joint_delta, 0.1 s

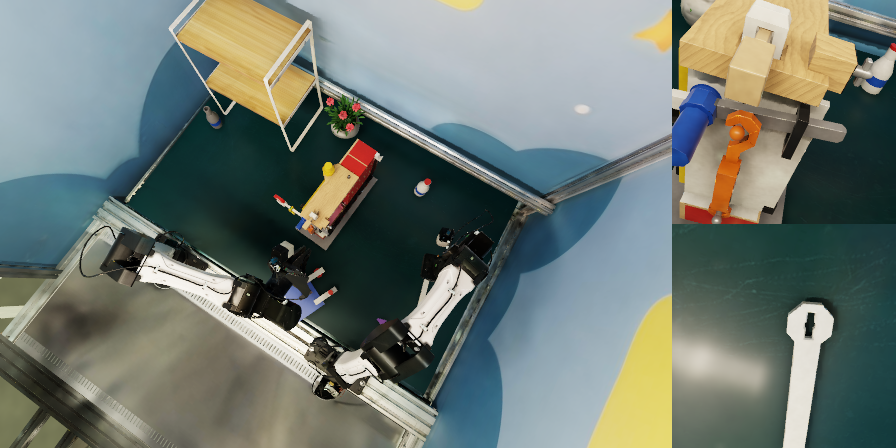R joints -13 117 99 -73 -1 -32, 381 -394 98, 0 -1 -100, 33 -95 0, 34. L joints -79 105 71 -23 -69 -72, 225 -57 169, 95 -3 -30, 6 -96 28, 14. Camera 183 -180 1007, 18 11 -98, 53 -84 1

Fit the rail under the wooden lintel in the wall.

R492507454576499509501 L500500500500500500499
